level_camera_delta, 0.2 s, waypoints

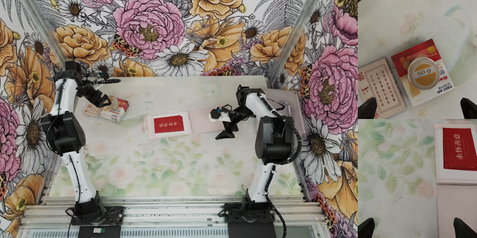R 167 841 493, -69 71 -12, -17 1 99, 95. L -367 824 656, 33 88 35, 73 0 -68, 94. Camera 966, 0 84 54, 100 0 0

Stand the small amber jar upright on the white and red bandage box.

R500500500500500500501 L496462481501500499501
